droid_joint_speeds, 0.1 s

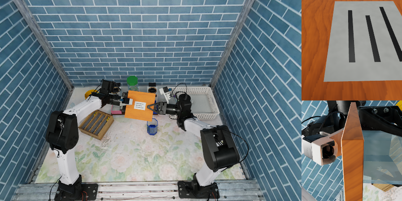R joints 13 95 50 43 -67 52, 356 -63 239, 18 98 -2, 56 -12 -82, 6. L joints -18 116 90 -21 65 80, 412 15 193, 1 -95 -32, -81 18 -55, 65. Camera -120 -62 867, 64 -1 -77, -1 -100 0

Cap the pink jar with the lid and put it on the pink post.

[-0.03, -0.05, 0.15, -0.18, -0.03, -0.68, 1.00, -0.01, -0.07, -0.05, 0.54, -0.04, 0.15, 0.56]
